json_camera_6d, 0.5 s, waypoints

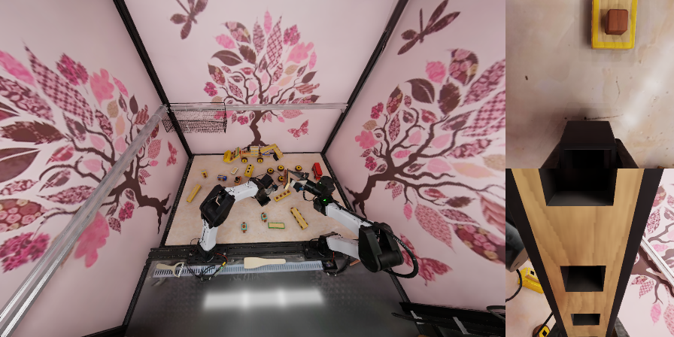R 197 33 770, -80 -49 36, 37 -86 -35, 31. L 74 211 911, 26 52 82, 52 64 -57, 31. Camera 871, 0 -64 -77
{"right": {"position": [0.197, 0.033, 0.770], "rotation": [-0.476, 0.148, -0.867, 0.370, -0.860, -0.350], "gripper": 0.031}, "left": {"position": [0.074, 0.211, 0.911], "rotation": [0.815, -0.570, 0.104, 0.519, 0.638, -0.569], "gripper": 0.031}}

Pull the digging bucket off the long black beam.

{"right": {"position": [0.197, 0.033, 0.770], "rotation": [-0.476, 0.148, -0.867, 0.370, -0.860, -0.351], "gripper": 0.000}, "left": {"position": [0.065, 0.218, 0.920], "rotation": [0.818, -0.560, 0.129, 0.533, 0.656, -0.534], "gripper": 0.000}}
